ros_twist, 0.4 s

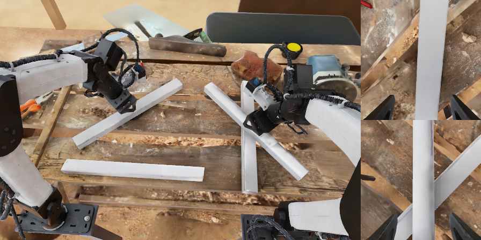R 307 -249 92, 37 34 -86, 66 -75 -2, 69. L 364 168 69, 25 -21 -95, -72 -69 -4, 72. Camera -96 -41 698, 53 3 -84, 6 -100 0

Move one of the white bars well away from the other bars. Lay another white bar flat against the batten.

right_twist: {linear: {x: 0.000, y: 0.001, z: 0.001}, angular: {x: 0.01, y: -0.01, z: 0.01}}
right_gripper: {position: 0.068}
left_twist: {linear: {x: 0.000, y: 0.000, z: -0.003}, angular: {x: 0.00, y: 0.00, z: -0.01}}
left_gripper: {position: 0.071}
